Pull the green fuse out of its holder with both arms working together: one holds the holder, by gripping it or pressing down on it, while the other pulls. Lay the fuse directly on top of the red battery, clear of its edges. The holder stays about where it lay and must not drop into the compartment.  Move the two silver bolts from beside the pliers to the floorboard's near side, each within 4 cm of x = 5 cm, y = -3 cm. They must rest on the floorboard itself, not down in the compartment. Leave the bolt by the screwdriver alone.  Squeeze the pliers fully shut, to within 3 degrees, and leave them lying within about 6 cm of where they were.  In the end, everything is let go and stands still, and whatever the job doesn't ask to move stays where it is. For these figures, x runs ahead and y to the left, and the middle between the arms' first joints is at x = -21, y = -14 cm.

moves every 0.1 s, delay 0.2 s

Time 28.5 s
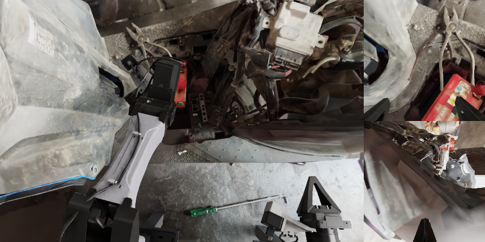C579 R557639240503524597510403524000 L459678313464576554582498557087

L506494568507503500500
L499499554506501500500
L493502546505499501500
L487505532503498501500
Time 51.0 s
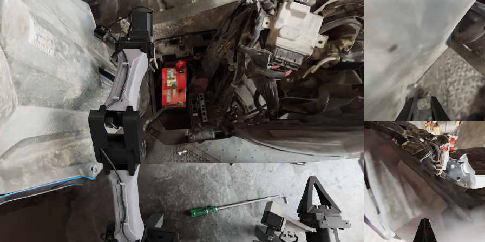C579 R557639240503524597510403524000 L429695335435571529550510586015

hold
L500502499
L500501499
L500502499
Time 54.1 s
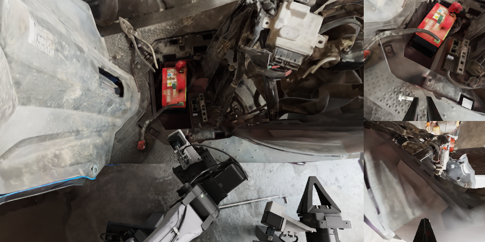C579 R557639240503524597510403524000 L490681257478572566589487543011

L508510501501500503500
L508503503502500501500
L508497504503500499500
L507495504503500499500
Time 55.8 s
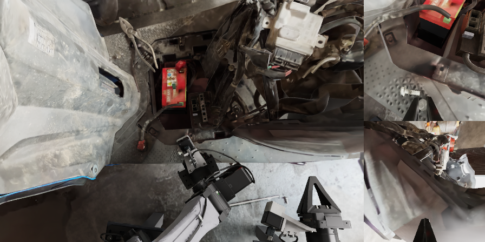C579 R557639240503524597510403524000 L489691255468572562590503543011

L505498499
L503498500
L501498500
hold
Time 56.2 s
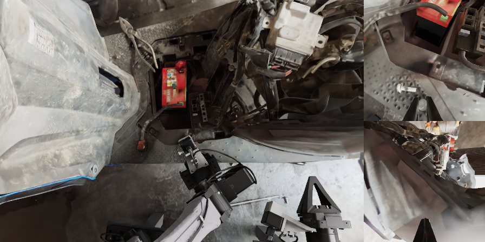C579 R557639240503524597510403524000 L490691255470573561590501543011

hold
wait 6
L498499500501500500515
L497499501501500500515
L498499501501500500509
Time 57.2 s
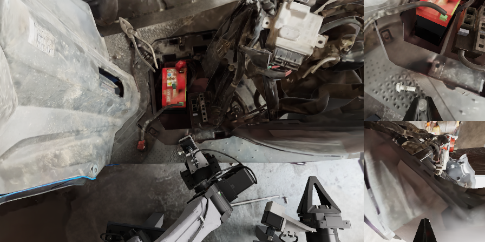C579 R557639240503524597510403524000 L490691255470573561590501543017

L498500501
L498493501502500497500
L498486501504500495500
L497474501508500490500
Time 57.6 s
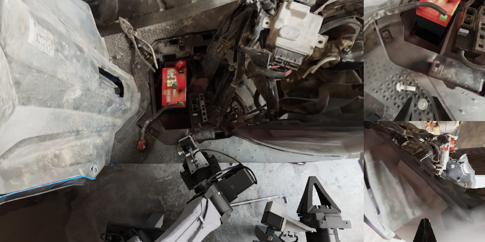C579 R557639240503524597510403524000 L491691255471573561590501543025

L495468501510500488500
L493465498511500487500
L495464498511500486500
L494470494510502487500
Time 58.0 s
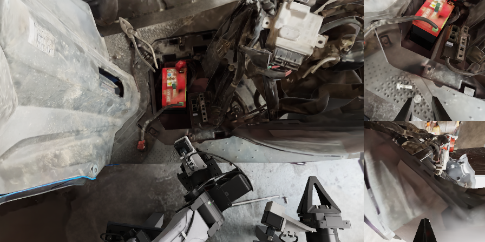C579 R557639240503524597510403524000 L492680255482571569589482542025

L494476490509503489500
L494486490507503493500
L496491492505503495500
L496499496
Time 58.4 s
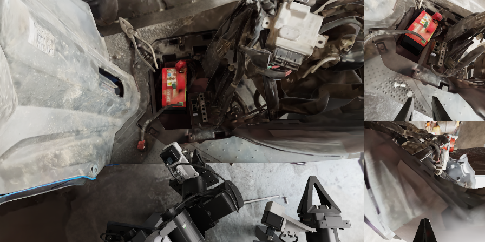C579 R557639240503524597510403524000 L491668252496564577585462536025

L496503499
L497505500
L497505500
L497505501
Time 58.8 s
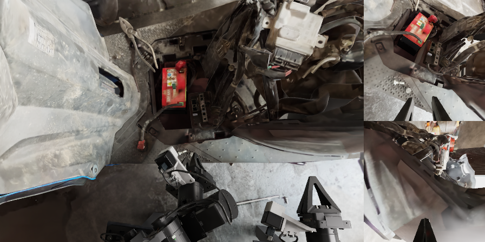C579 R557639240503524597510403524000 L491667252498563577585460535025

L497505500
L498503501
L500500502
L501498503
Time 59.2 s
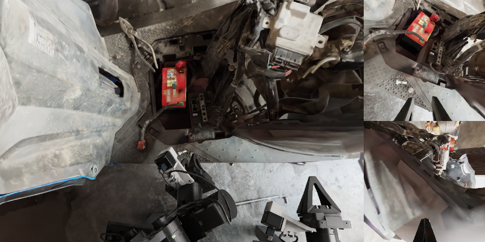C579 R557639240503524597510403524000 L490669251497564577586462535025

L502498503
L502498503
L501498503
L500499502
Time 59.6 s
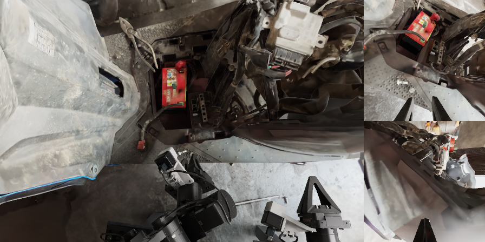C579 R557639240503524597510403524000 L490669251498564577586462534025

hold
hold
hold
hold
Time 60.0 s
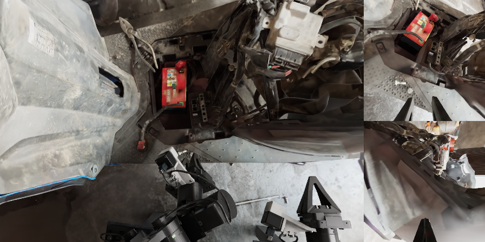C579 R557639240503524597510403524000 L490668251498563578586461534025

hold
hold
hold
hold
